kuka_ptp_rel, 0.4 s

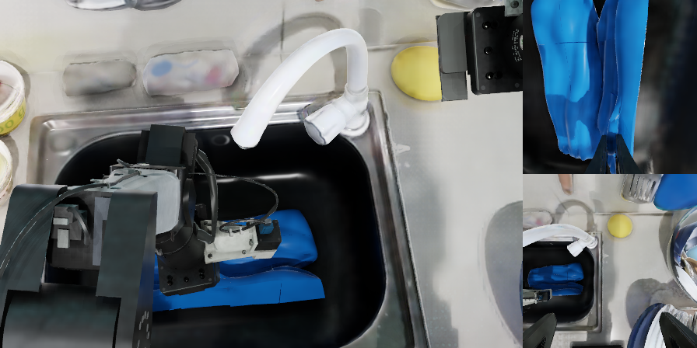R joints -13 78 102 -86 -5 -11, 273 -204 460, 48 -2 -88, -1 -100 1, 92. L joints -9 97 39 -30 11 77, 229 85 107, 0 -19 -98, -100 -5 1, 9. Camera -74 39 971, 45 -4 -89, -10 -100 0

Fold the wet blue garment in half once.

L: PTP_REL {A1 1.13, A2 7.66, A3 4.93, A4 3.91, A5 0.06, A6 0.87}
L: GRIP(0.0)
